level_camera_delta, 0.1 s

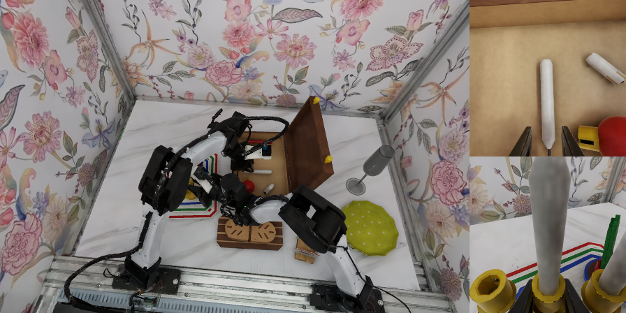R -137 802 410, -89 19 42, 43 0 91, 26. L 73 832 497, 52 85 0, -5 3 -100, 29. Camera 899, 1 84 54, 100 -2 0

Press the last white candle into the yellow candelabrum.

R504522498495500493486 L505530499496499503501
